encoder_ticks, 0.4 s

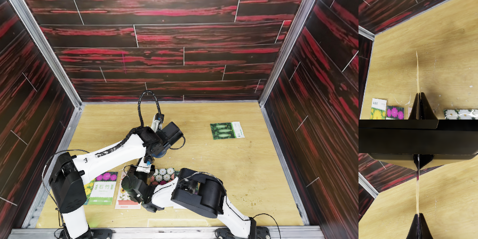R joints 71 126 65 51 70 35, 300 97 142, 100 2 -5, 0 -90 -43, 3. L joints -52 107 92 -59 -48 -33, 348 69 198, 69 33 -64, 1 -89 -45, 4. Camera -115 -64 883, 63 0 -77, -1 -100 -1
2856,3476,2787,2629,2845,2445,3,1458,3268,3098,1378,1499,1667,4

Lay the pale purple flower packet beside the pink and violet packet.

2857,3477,2781,2622,2842,2444,0,1455,3260,3093,1385,1509,1675,0
